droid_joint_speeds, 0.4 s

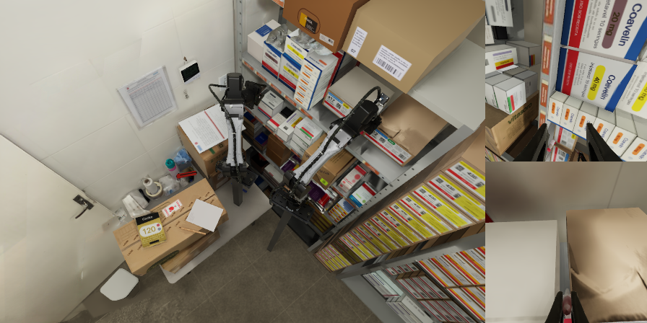R joints -17 73 106 -55 0 0, 326 -263 496, 89 -27 -37, -29 -96 0, 10. L joints 33 54 91 -70 44 -75, 221 171 450, 88 -25 -40, 43 6 90, 40. Camera -493 -194 1407, 37 24 -90, 55 -84 0

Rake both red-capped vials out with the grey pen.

[0.00, -0.29, -0.24, 0.01, 0.00, -0.01, 1.00, 0.00, 0.00, 0.00, 0.00, 0.00, 0.00, 0.57]
